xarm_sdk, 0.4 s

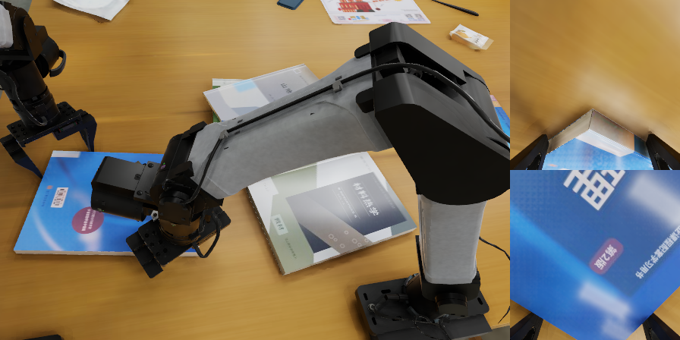R 155 51 16, 20 7 -98, 49 -87 4, 94. L 352 249 15, -19 -10 -98, 55 -84 -2, 95. Camera -112 28 567, 58 -18 -80, -18 -98 9
right.set_servo_cartesian([154.6, 50.9, 16.2, 177.9, -12.1, 29.7])
right.set_gripper_position(849)
left.set_servo_cartesian([352.2, 249.5, 14.9, -178.9, 12.2, 33.4])
left.set_gripper_position(850)

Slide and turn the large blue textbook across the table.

right.set_servo_cartesian([149.9, 47.3, 19.2, 177.9, -12.8, 31.2])
right.set_gripper_position(850)
left.set_servo_cartesian([363.5, 254.5, 16.3, -179.1, 12.2, 34.4])
